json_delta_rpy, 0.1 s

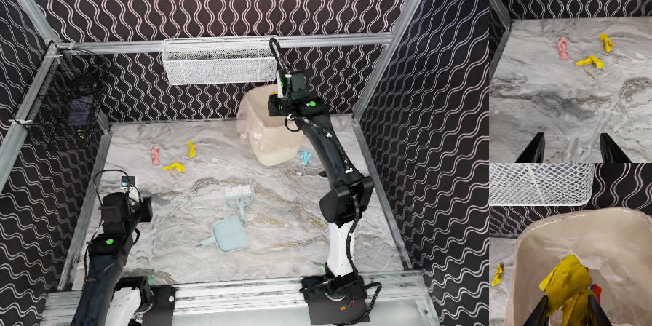R 535 -154 306, 76 17 -63, 11 -99 -12, 32. L 278 302 163, 81 0 -58, 0 -100 0, 50. Camera -137 -6 974, 55 -3 -83, -6 -100 0

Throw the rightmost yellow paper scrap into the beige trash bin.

{"right": {"position": {"x": 2.0, "y": -6.4, "z": -12.6}, "rotation": {"roll": -1.6, "pitch": 2.7, "yaw": 0.3}, "grip": 0.32}}
